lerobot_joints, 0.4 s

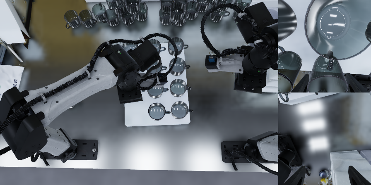R joints 21 79 78 -89 0 -60, 203 -230 191, 1 0 -100, 99 -15 0, 73. L joints -49 95 72 -66 0 31, 190 89 99, 1 -1 -100, -99 -16 -1, 63. Camera -15 8 851, 25 7 -96, 2 -100 -7
{"right_j1.pos": 21.4, "right_j2.pos": 79.3, "right_j3.pos": 78.1, "right_j4.pos": -88.6, "right_j5.pos": -0.1, "right_j6.pos": -59.9, "right_grip.pos": 78, "left_j1.pos": -49.3, "left_j2.pos": 94.7, "left_j3.pos": 71.6, "left_j4.pos": -66.4, "left_j5.pos": -0.2, "left_j6.pos": 31.4, "left_grip.pos": 67}

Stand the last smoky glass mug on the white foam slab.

{"right_j1.pos": 21.4, "right_j2.pos": 79.3, "right_j3.pos": 78.1, "right_j4.pos": -88.6, "right_j5.pos": -0.1, "right_j6.pos": -59.9, "right_grip.pos": 79, "left_j1.pos": -46.9, "left_j2.pos": 90.5, "left_j3.pos": 78.2, "left_j4.pos": -77.4, "left_j5.pos": -0.3, "left_j6.pos": 33.7, "left_grip.pos": 66}
